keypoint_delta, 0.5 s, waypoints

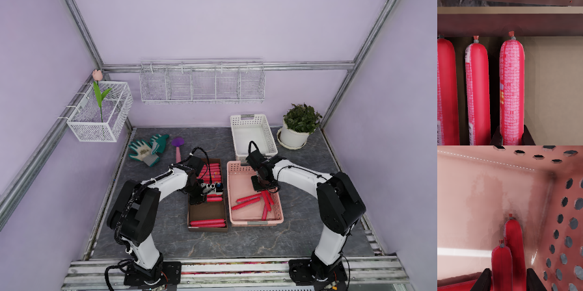R 201 831 443, 11 97 23, 98 -14 15, 33. L -62 845 385, 34 94 1, 6 -2 -100, 16. Camera 870, 0 77 64, 100 0 0

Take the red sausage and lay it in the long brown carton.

R499504499519498500473505494 L500502513502500488500500514
